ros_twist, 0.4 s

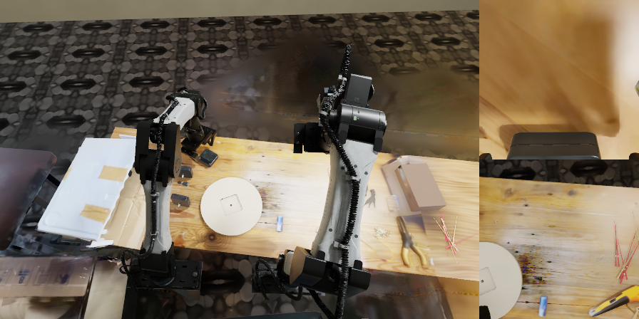R 276 -217 321, 47 3 -88, 1 -100 -2, 94. L 422 112 27, -9 -17 -98, 86 -51 2, 85. Camera -119 -32 881, 52 1 -86, 4 -100 1

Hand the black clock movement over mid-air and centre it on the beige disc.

right_twist: {linear: {x: 0.032, y: 0.058, z: -0.041}, angular: {x: 0.13, y: 0.25, z: -0.45}}
right_gripper: {position: 0.094}
left_twist: {linear: {x: -0.006, y: 0.002, z: -0.021}, angular: {x: 0.02, y: 0.05, z: 0.00}}
left_gripper: {position: 0.085}
